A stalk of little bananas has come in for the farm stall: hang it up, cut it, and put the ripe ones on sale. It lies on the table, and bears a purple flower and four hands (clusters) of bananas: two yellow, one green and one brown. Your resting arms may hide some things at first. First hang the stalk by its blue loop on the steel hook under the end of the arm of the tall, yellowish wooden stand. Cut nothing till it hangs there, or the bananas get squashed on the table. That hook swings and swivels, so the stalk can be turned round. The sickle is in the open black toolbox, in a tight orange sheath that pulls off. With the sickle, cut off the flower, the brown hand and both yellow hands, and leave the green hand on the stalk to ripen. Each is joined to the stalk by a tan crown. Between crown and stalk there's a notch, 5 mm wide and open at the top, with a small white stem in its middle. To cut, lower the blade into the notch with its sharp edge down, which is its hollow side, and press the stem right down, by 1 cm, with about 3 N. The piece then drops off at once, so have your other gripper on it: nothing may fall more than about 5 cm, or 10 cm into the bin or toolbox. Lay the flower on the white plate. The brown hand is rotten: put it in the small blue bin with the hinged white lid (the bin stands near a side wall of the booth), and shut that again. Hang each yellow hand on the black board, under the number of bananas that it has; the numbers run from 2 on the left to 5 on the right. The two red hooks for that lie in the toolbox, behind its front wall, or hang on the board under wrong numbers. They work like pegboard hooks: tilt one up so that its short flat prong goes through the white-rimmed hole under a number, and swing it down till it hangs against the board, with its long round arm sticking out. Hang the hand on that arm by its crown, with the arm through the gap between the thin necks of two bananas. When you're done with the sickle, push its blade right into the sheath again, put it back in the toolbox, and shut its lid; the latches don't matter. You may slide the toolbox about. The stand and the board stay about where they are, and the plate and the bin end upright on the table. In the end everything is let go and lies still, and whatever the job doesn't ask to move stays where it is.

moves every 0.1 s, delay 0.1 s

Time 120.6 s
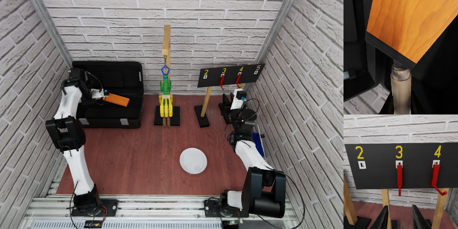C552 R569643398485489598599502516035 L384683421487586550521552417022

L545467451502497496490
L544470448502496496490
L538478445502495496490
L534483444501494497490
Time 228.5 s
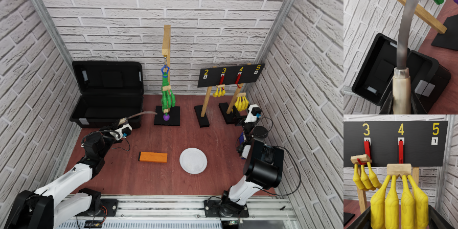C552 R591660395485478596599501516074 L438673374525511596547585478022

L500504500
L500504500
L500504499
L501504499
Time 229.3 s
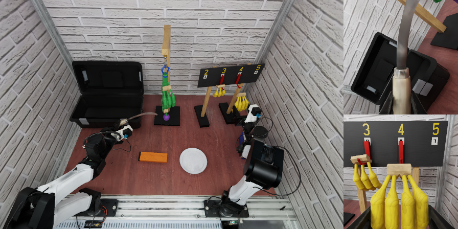C552 R591660395485478596599501516074 L438674374524510596547586479022

hold
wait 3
R500492501501501501500
R499484501502503502500
R499477501504504502500
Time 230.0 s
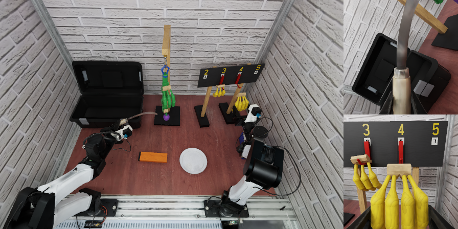C552 R591660396485478596599502516074 L438674374524509597548586480022

R499470500505506502500
R498473501505505502500
R499479503503504502500
R501487504501503502500
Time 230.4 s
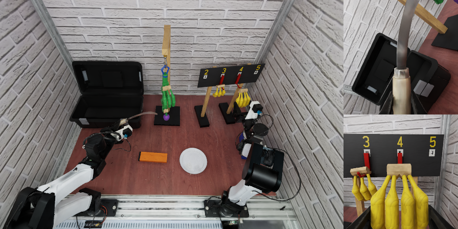C552 R591653396488474596599501513074 L438674374524509597548585480022

R501490505
R500491503
R498492501
R498494499
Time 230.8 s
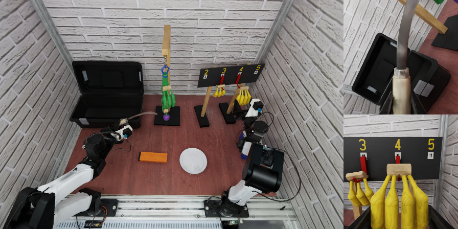C552 R591652398490475596599502511074 L438674374524509597548585480022

R498494498
R498493498
R498493498
R498493498
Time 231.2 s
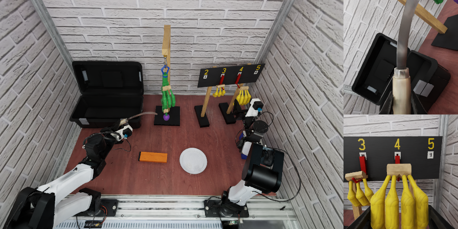C552 R591652398490475596599503511074 L438674374524510597548585480022

R499495498
hold
hold
hold
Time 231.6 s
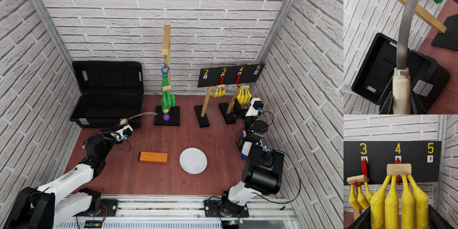C552 R591650398491473596599502510074 L438674374524510597548585479022

hold
R499501502500499501500
R498501503
R497501504501498501500
R497501505
R498501509
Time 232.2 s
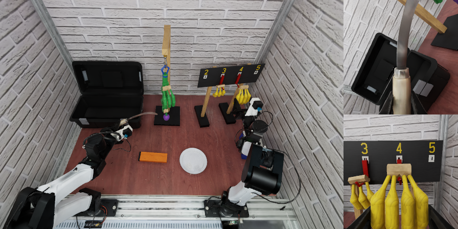C552 R590650398490473596599503511074 L438674374524510597548585479022

R499501512
R500502516
R500503516
R501504516
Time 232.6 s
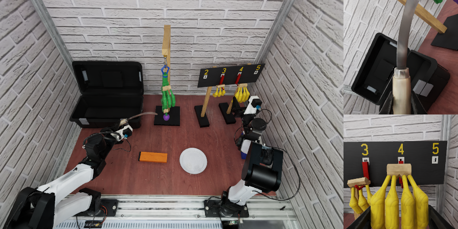C552 R589649401489472596599503512074 L438674374524510597548585479022

R501506516
R501507515
R501508515
R501508515
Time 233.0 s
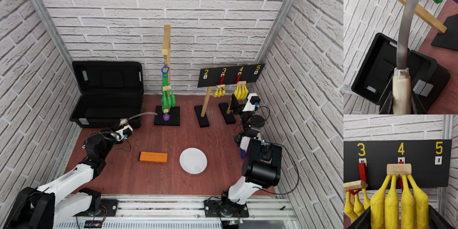C552 R588649405489472595599503512074 L438674374524510597548585479022

R501508515
R501510514
R501511513
R501513512
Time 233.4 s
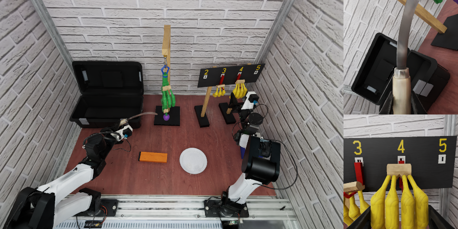C552 R588650408489472595599504512074 L438674374524510597548585479022

R502512511
R501509508
R501508506
R501508505
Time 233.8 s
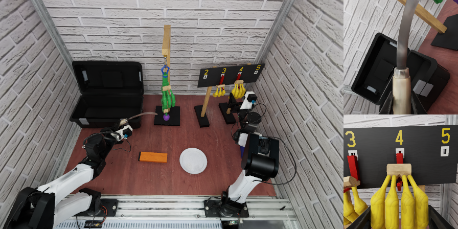C552 R588653410490474596599505512074 L438674374524510597548585479022

R501511505
R501512504
R501509503
R500507502
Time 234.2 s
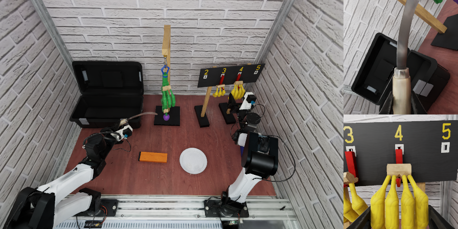C552 R588655411490474596599505512074 L438674374524510597548585479022

R500506502
R500507502
R501508503
R501508503
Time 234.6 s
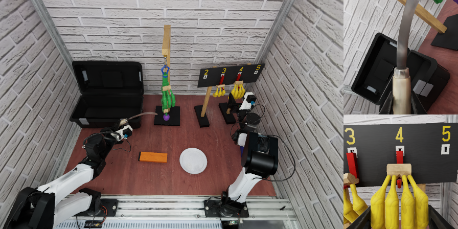C552 R588654411490472596599505512074 L438674374524510597548585479022

R501507502
R500504501
R500502500
hold
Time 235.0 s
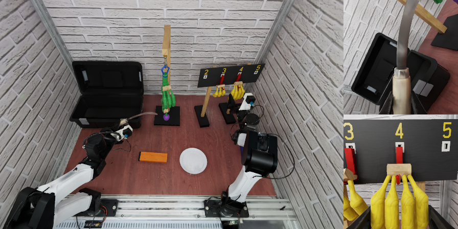C552 R588656412490472596599504512074 L438674374524510597548585479022

hold
hold
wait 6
R500502500500500500518
R500502500500500500518
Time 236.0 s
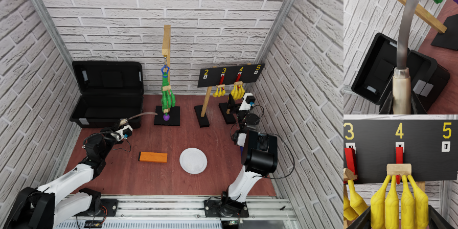C552 R588656412490472595599503512077 L438674374524510597548585479022

R500501500500500500511
hold
hold
hold
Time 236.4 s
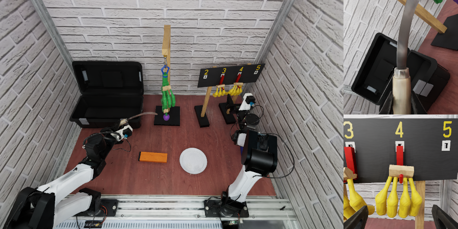C552 R588656412490472595599503512091 L438674374524510597548585479022

R501500494
R501500489
R503502477
R504501466
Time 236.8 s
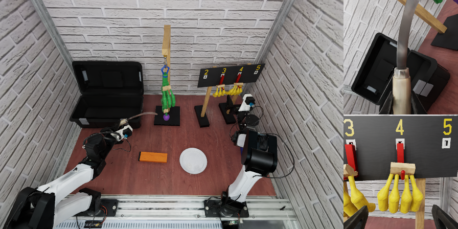C552 R588658411490474596599504512091 L438674374524510597548585479022

R506495456503499500500
R505490452505499499500
R502488462505498499500
R484492476504496501500
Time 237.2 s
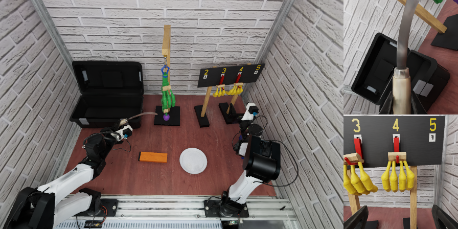C552 R591662399491476597599504510091 L438674374524510597548585479022

R467495487503495502500
R456501491502495503500
R466499493502498503500
R472498492502500502495
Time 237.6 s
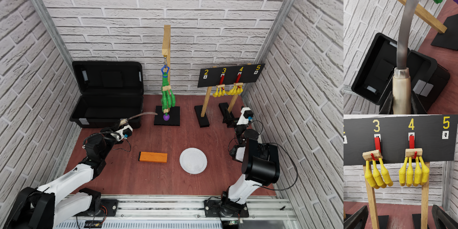C552 R581664394485476596598506517091 L438674374524510597548585479022

R472499491501502502495
R466501490501501502500
R473499492
R476500492501502501500
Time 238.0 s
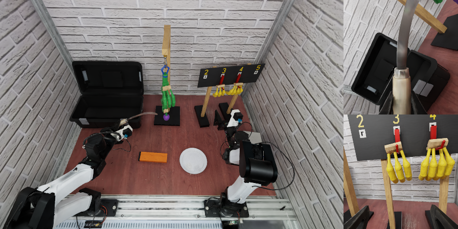C552 R568667392482478596598508520087 L438674374524510597548585479022

R475502492500503501500
R466506490499501501500
R475502491
R478502492500503500495
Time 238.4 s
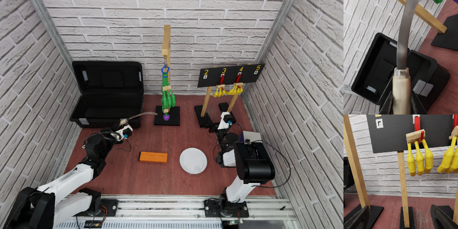C552 R557671390479481596597510523087 L438674374524510597548585479022

R476503493499503500495
R468508492498501500495
R476507493
R478510494497503499494
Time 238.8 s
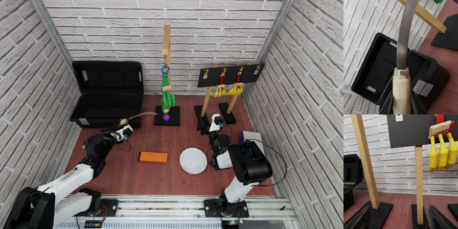C552 R546673388476482595596510526081 L438674374524510597548585479022

R475513495496503498500
R466515494495501497500
R476515497495502497500
R478514499496502497500
